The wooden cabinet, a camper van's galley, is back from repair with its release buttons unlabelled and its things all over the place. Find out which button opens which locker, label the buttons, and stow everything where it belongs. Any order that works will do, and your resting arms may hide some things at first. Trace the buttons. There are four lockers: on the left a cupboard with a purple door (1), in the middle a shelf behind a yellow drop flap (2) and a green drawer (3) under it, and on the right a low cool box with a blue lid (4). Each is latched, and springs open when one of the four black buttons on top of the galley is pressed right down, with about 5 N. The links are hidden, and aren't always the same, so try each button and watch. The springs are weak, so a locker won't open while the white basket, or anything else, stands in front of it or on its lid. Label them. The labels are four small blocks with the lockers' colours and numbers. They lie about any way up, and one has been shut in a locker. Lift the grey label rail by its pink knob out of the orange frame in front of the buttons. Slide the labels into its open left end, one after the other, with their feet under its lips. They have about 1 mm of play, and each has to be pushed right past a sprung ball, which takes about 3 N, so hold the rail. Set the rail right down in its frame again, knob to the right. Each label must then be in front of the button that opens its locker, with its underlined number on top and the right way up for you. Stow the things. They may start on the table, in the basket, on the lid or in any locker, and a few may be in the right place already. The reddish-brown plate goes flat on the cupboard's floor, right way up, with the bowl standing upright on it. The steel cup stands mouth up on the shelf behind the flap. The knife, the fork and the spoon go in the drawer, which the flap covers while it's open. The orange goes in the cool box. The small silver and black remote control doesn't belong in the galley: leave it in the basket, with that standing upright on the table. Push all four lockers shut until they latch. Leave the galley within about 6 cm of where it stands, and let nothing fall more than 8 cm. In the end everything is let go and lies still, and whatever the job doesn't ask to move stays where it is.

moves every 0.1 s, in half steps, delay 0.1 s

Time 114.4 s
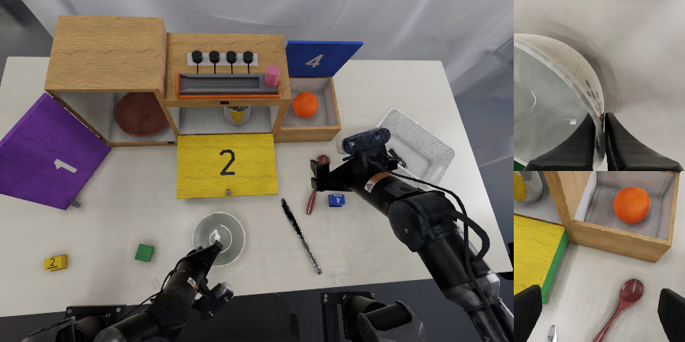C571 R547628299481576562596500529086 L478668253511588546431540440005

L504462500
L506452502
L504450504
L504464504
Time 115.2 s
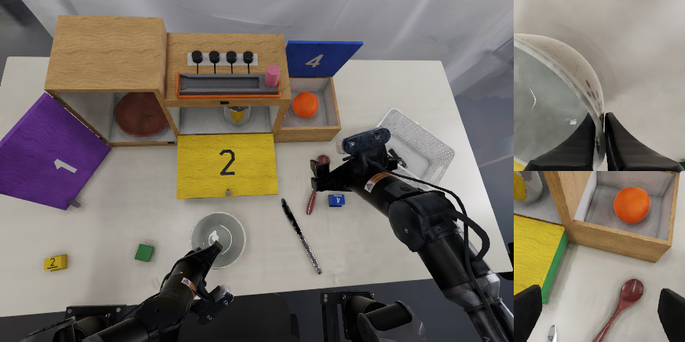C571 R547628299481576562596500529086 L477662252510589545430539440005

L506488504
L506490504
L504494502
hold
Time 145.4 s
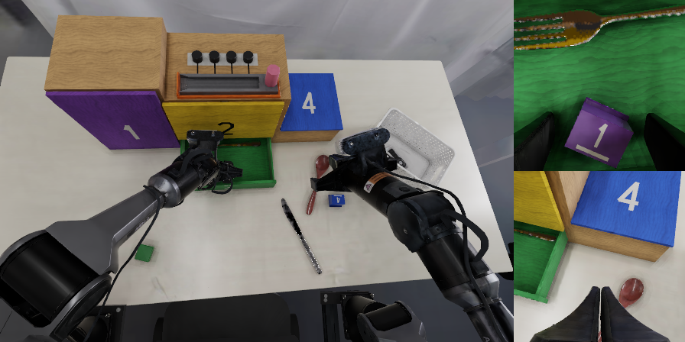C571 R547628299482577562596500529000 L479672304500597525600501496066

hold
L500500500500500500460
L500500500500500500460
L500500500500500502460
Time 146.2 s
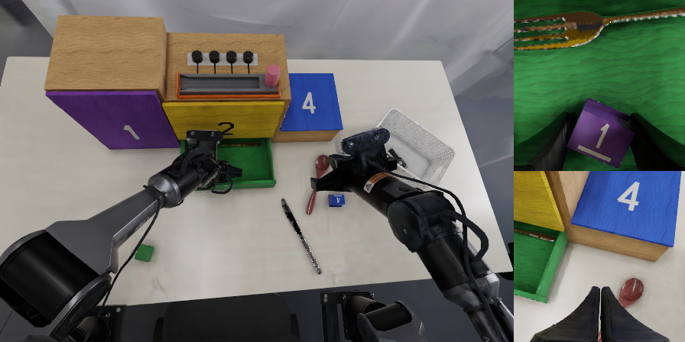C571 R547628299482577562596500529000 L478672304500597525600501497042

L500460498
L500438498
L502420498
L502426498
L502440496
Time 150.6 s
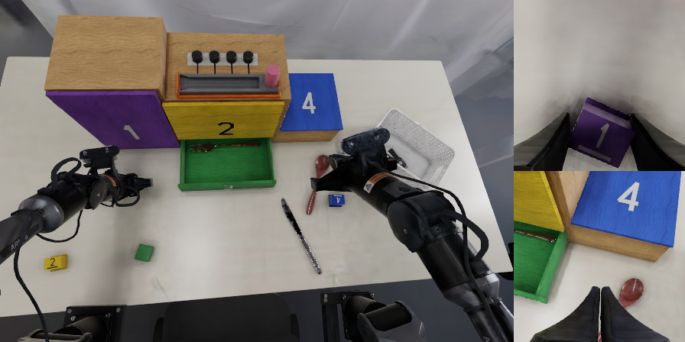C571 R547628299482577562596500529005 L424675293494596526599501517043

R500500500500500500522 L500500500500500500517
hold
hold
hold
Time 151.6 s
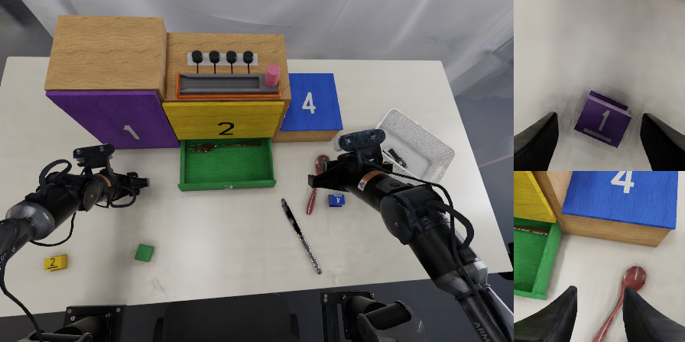C571 R548635298486583554598504518033 L424668292494596528599502516060

R518640467440560500500 L547368491528534498500
R516622469450556497500 L561358494536542498500
R514606473458552495500 L566354496540544499500
R511576479470540494500 L560368498540540499500
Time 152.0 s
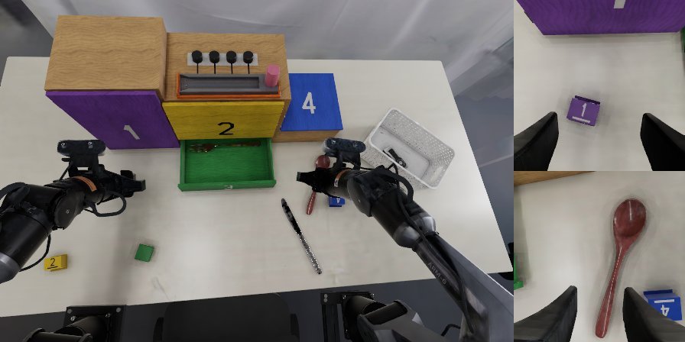C571 R550656294499596529599506485033 L430647292500589545600500499060

R509556481476530495500 L554380499536534498500
R507532484484516495500 L542410499526526498500
R507518488490508497500 L532432500520518497500
R505510490494502498500 L522458497510512499500
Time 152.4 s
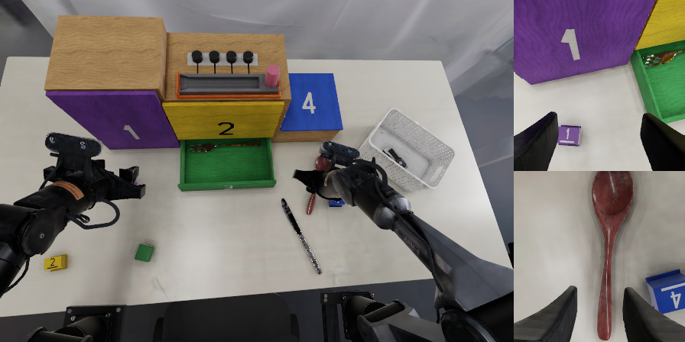C571 R550664292504598520595502470033 L437631293510580560598501482060

R505506490494500498500 L514474497506506498500
R505508490494500498500 L510484497
R505508490494500498500 L510486497
R505506490 L508488499
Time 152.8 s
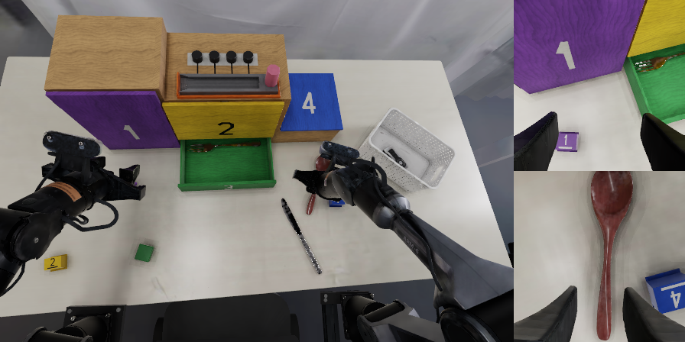C571 R550664292505598519595501469033 L439628293511578562598502479060

R504504494 L508488499
R502502496 L506490498
L504492498
L502496498
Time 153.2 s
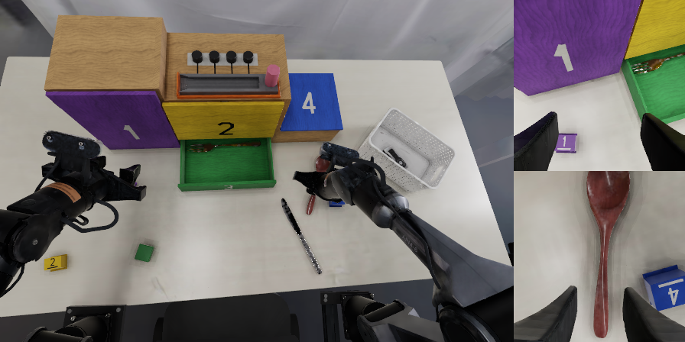C571 R551665291505598517595500469033 L439627293512577562598502479060

hold
hold
hold
R504522502
R506542506500504500500
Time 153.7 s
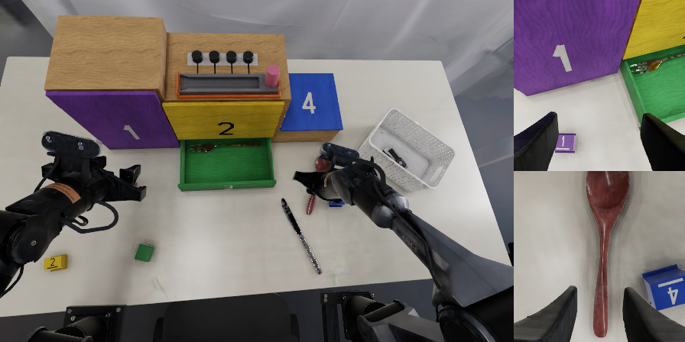C571 R551665291505598517595500469033 L439627293513577562598501478060

R505552508
R505554508
R503548508
R504542506
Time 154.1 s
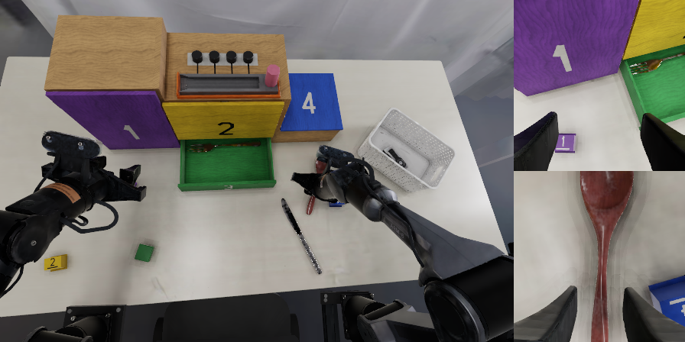C571 R551673292506599516595500468033 L439627293513577562598501478060

R504528504
R502514502
R502506500
R502504498
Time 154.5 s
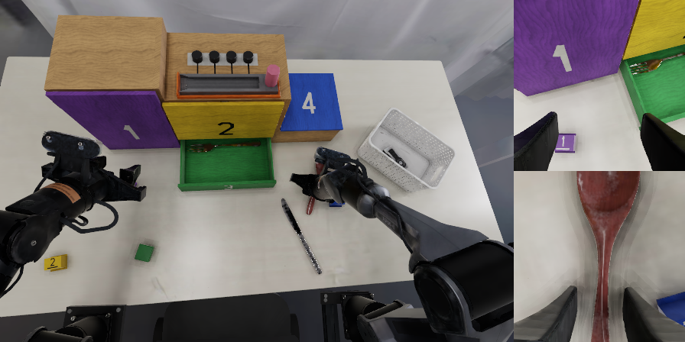C571 R552677293506599516595500468033 L439627293513577562598501478060

hold
R502502498
hold
hold
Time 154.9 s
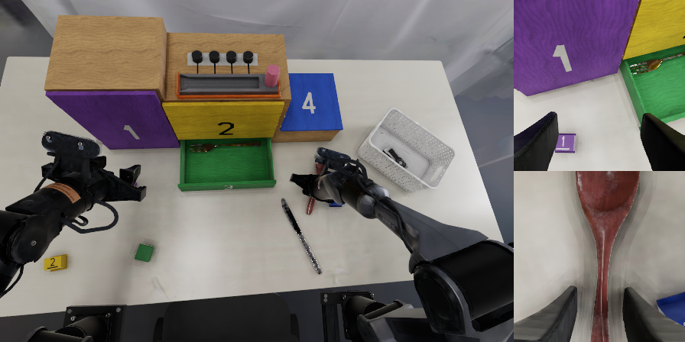C571 R552677293506598517595500468033 L439627293513577562598501478060

hold
hold
R500500500500500500467
R500500500500500500467
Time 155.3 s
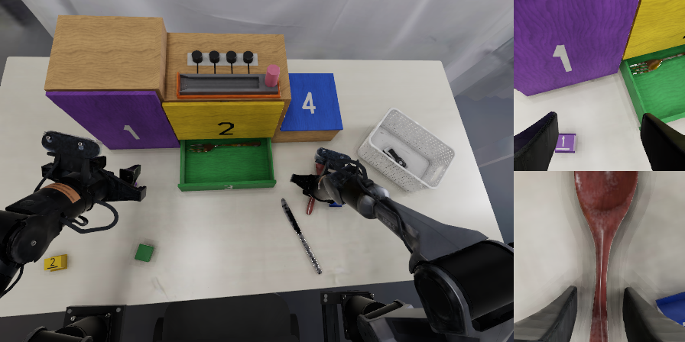C571 R552677293506598517595500468026 L439627293513577562598501478060

R500500500500500500482
R500500500500500500491
R500500500500500500491
R500500500500500500491
R500480500
R500462500
R500454500
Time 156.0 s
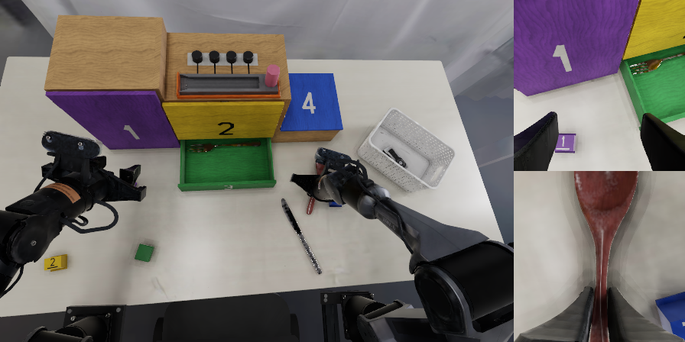C571 R552676293506598517595500468010 L439627293513577562598501478060

R498452502
R496466504
R496480504
R496488504
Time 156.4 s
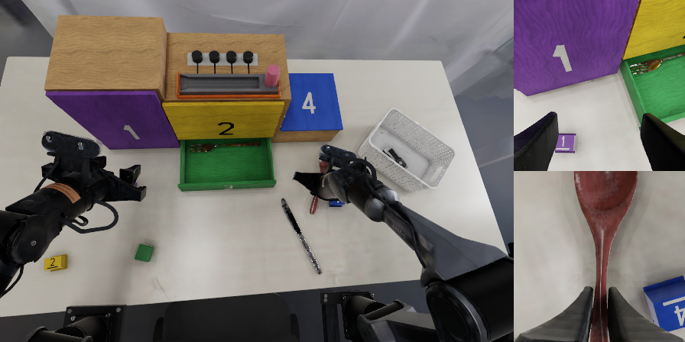C571 R552671292507598516594499467010 L439627293513577562598501478060

R496490504
R496490504
R496490506
R498492506
R498494504
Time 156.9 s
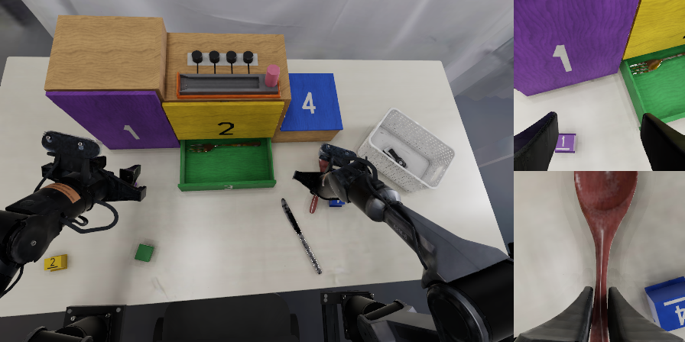C571 R552670293506598517595500468010 L439627293513577562598501478060

hold
hold
hold
hold
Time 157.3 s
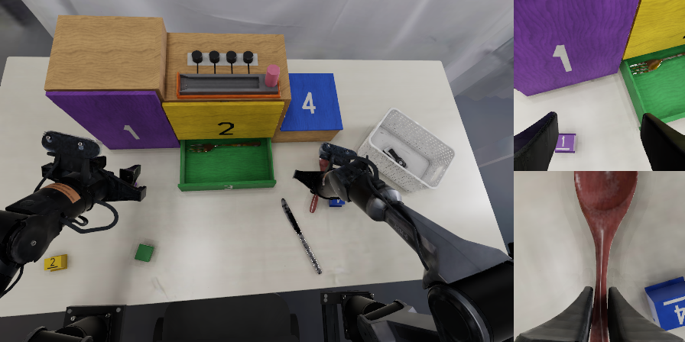C571 R552670293506598517595500468010 L439627293513577562598501478060

hold
hold
R486492499502484496491
R474484498502470492491
R452472497505444486491
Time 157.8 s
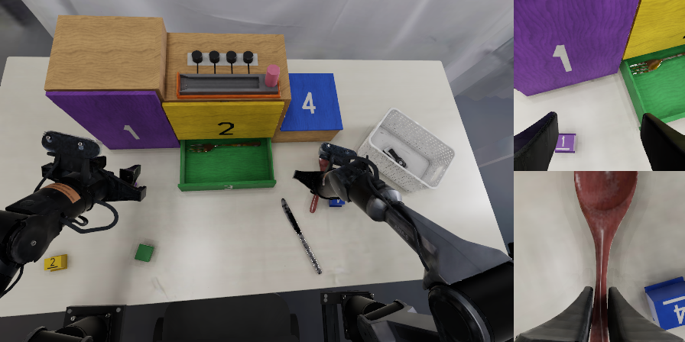C571 R551669293506598517595500470010 L439627293513577562598501478060

R436464496507426480491
R428458495510414475491
R424456497510410473491
R422454503512410471491
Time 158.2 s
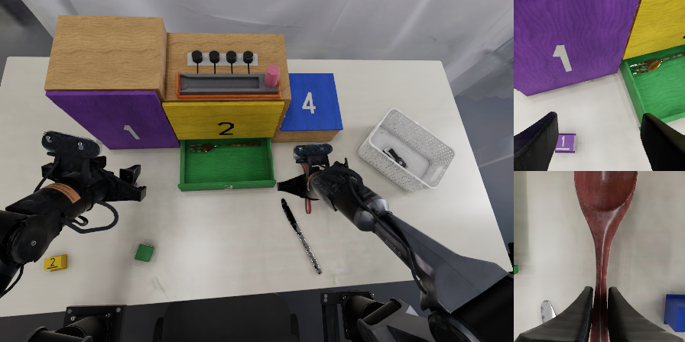C571 R541663292507597523599491509010 L439627293513577562598501478060

R419454511512410469491
R415460521514410467491
R412468529514410465491
R406486536514412463491
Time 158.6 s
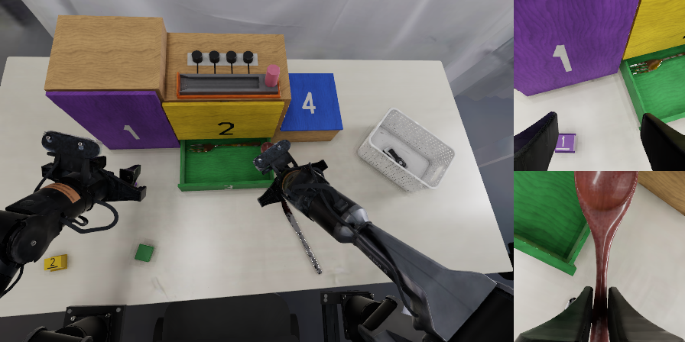C571 R527655295507594534580474555010 L439627293513577562598501478060

R401496542514414461491
R393510549516414461491
R386520555518414461491
R398542560516434473491
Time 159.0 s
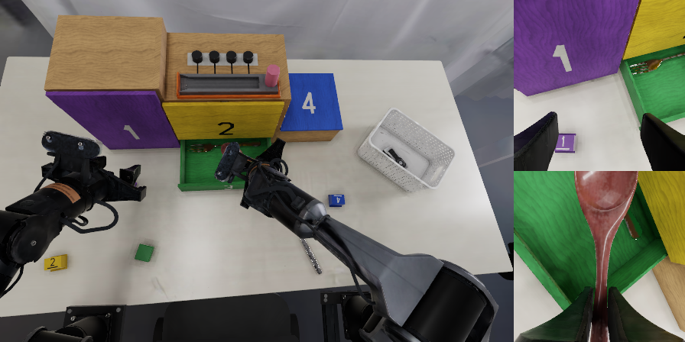C571 R510654302506589545539457581010 L439627293513577562598501478060

R408558562513452485491
R439562548506478496491
R464560534502492502491
R483550517
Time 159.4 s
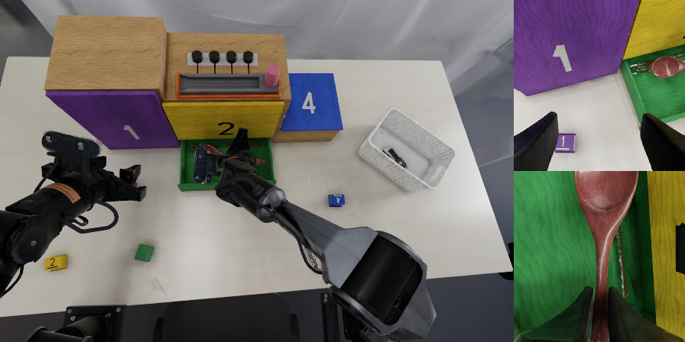C571 R497663311502586550514450585010 L439627293513577562598501478060

R491542509
R494526508
R498516504
R498510502
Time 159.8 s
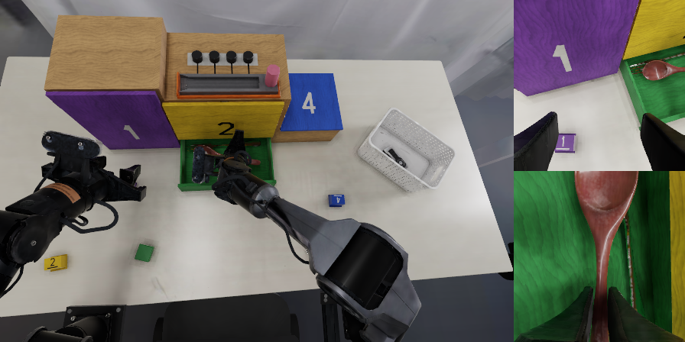C571 R496668313501586550514450585010 L439627293513577562598501478060

R500508502
R500508500
R500508502
R500508500
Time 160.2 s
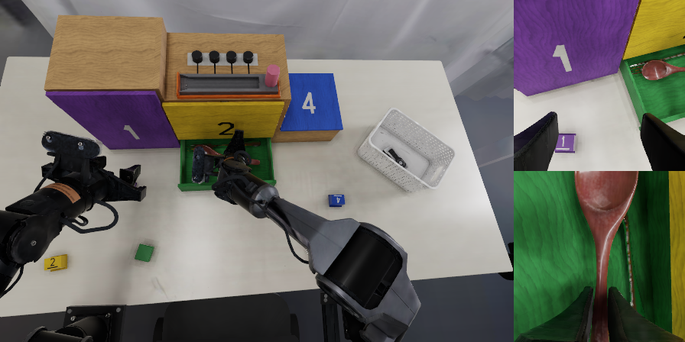C571 R495668313500586551514450585010 L439627293513577562598501478060

R502508500
R502506498
R502504498
hold
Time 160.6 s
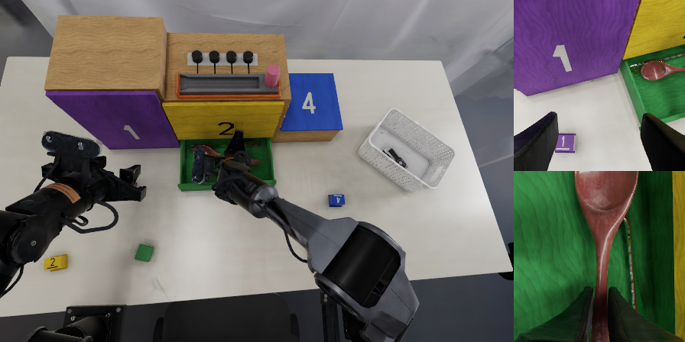C571 R495669313500586551514450585010 L439627293513577562598501478060

hold
hold
R500500500500500500525
R500500500500500500525
